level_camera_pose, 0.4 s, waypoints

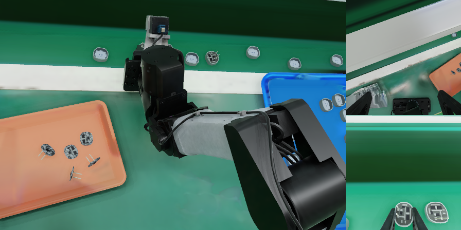R 131 697 400, -7 50 86, 100 -1 9, 25. L -293 403 272, 13 88 45, 97 -1 -26, 94. Camera 705, 24 90 35, 97 -26 0
R533674350493550586600499509025 L427601318513588545597499474094

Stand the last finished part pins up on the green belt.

R532674350492550586600500510014 L427601318513588545597499474095
